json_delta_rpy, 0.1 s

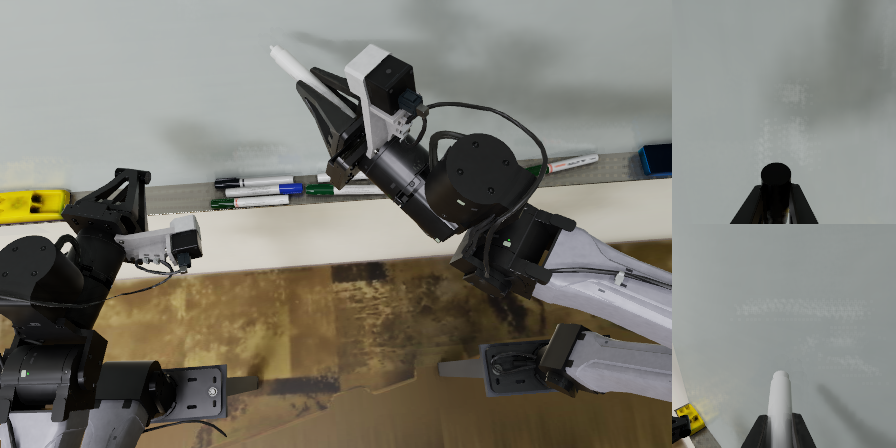R 284 27 402, 74 66 12, 67 -75 -3, 16. L 265 270 242, 93 -23 -27, -27 7 -96, 17. Camera 16 21 811, 29 -1 -96, -7 -100 -1

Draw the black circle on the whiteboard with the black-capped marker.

{"right": {"position": {"x": 0.5, "y": -0.5, "z": -0.3}, "grip": 0.00}, "left": {"position": {"x": 0.2, "y": 0.2, "z": 0.4}, "rotation": {"roll": 0.0, "pitch": -0.1, "yaw": 0.2}, "grip": 0.00}}
